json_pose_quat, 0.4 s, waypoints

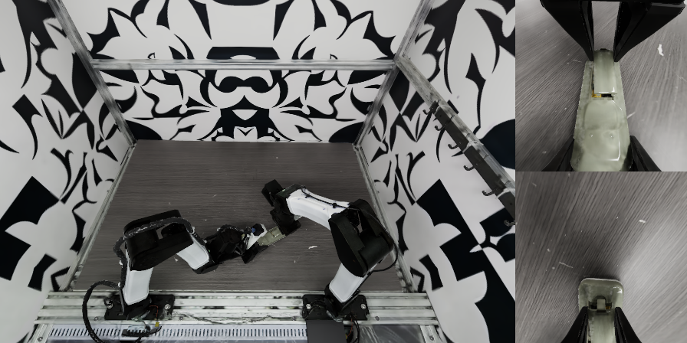R 261 -163 44, 12 -10 -99, -85 -52 -5, 23. L 216 -75 12, 42 -77 -48, -88 -48 0, 50. Camera -135 -49 871, 62 -1 -78, 0 -100 1
{"right": {"position": [0.261, -0.163, 0.044], "rotation": [0.013, 0.868, -0.490, 0.077], "gripper": 0.023}, "left": {"position": [0.216, -0.075, 0.012], "rotation": [0.260, 0.738, -0.441, 0.439], "gripper": 0.050}}

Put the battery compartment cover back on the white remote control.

{"right": {"position": [0.267, -0.159, 0.050], "rotation": [-0.001, 0.864, -0.495, 0.093], "gripper": 0.017}, "left": {"position": [0.218, -0.074, 0.012], "rotation": [0.253, 0.743, -0.441, 0.436], "gripper": 0.038}}
